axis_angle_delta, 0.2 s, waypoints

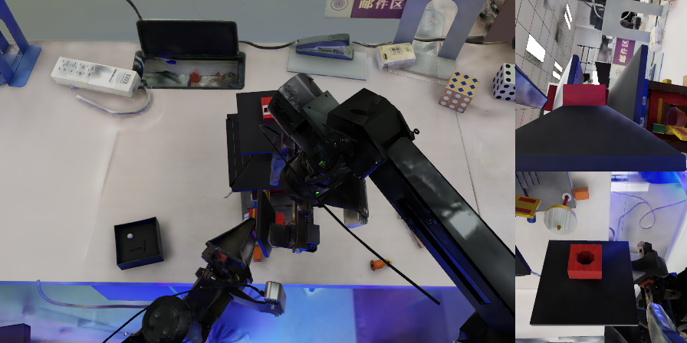R 275 -20 255, 2 37 -93, -100 4 -1, 84. L 268 14 200, 84 -54 5, -3 -14 -99, 32. Camera 0 -2 862, 48 1 -88, -1 -100 -1

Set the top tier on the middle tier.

right position: -0.3 -0.3 -0.3; rotation: -0.83 0.49 -0.24 1.7
left position: -0.1 -0.2 0.2; rotation: -0.49 -0.68 -0.55 0.6; gripper: 2.1
